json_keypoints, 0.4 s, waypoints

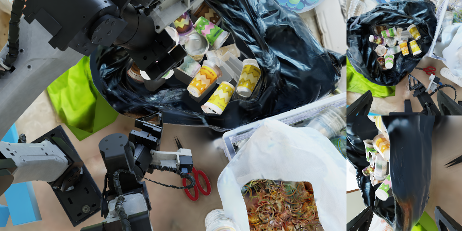R 218 186 133, 68 44 -59, -42 -41 -81, 85. L 282 244 437, 43 -1 -90, 4 -100 3, 88. Camera 147 2 1049, 13 20 -97, 84 -54 0
{"right": {"points": [136.7, 132.7, 203.3, 240.3, 207.7, 175.4, 195.7, 164.4, 90.7]}, "left": {"points": [230.8, 245.2, 545.3, 284.0, 190.1, 438.4, 279.8, 297.9, 435.2]}}

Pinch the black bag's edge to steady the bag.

{"right": {"points": [165.1, 152.4, 180.1, 267.7, 228.6, 152.3, 223.9, 185.8, 68.2]}, "left": {"points": [256.1, 230.3, 473.0, 307.6, 185.2, 362.7, 294.1, 283.2, 360.8]}}
